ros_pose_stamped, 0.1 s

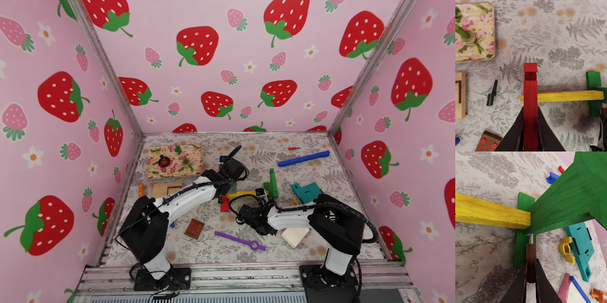R 260 -132 33, 67 -38 -63, -2 -86 50, 13. L 327 76 131, 52 -3 -85, -3 -100 2, 16. Camera -107 71 893, 63 -1 -78, -2 -100 0
right_pose: {position: {x: 0.2600, y: -0.1318, z: 0.0326}, orientation: {x: 0.900, y: 0.086, z: 0.349, w: 0.247}}
right_gripper: {position: 0.0131}
left_pose: {position: {x: 0.3270, y: 0.0762, z: 0.1309}, orientation: {x: 0.962, y: -0.013, z: 0.272, w: 0.014}}
left_gripper: {position: 0.0165}

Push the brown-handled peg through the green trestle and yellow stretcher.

right_pose: {position: {x: 0.2614, y: -0.1311, z: 0.0317}, orientation: {x: 0.898, y: 0.077, z: 0.357, w: 0.244}}
right_gripper: {position: 0.0000}
left_pose: {position: {x: 0.3273, y: 0.0763, z: 0.1309}, orientation: {x: 0.962, y: -0.012, z: 0.272, w: 0.014}}
left_gripper: {position: 0.0000}
